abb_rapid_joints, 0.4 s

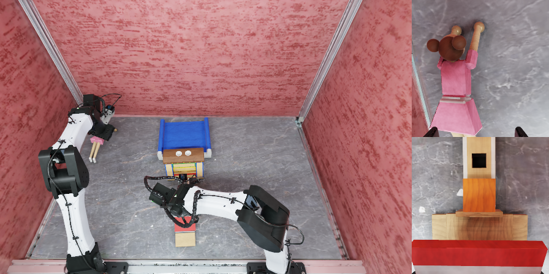R joints 65 108 75 -46 20 60, 216 17 56, 38 1 -92, 5 -100 1, 78. L joints 9 131 119 -53 -6 27, 537 405 109, 40 18 -90, -23 -93 -29, 61. Camera -126 -62 893, 64 0 -77, 0 -100 0
T_ROB_R: MoveAbsJ [64.6,108.2,75.3,-46.4,19.7,59.6], vmax, fine, tool0;
T_ROB_R: g_MoveTo 77.8;
T_ROB_L: MoveAbsJ [8.6,130.8,118.9,-53.2,-6.3,27.0], vmax, fine, tool0;
T_ROB_L: g_MoveTo 60.5;

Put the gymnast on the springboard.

T_ROB_R: MoveAbsJ [64.3,108.4,76.0,-46.5,19.2,59.4], vmax, fine, tool0;
T_ROB_R: g_MoveTo 74.8;
T_ROB_L: MoveAbsJ [9.9,131.5,117.6,-46.1,-7.7,29.5], vmax, fine, tool0;
T_ROB_L: g_MoveTo 61.6;
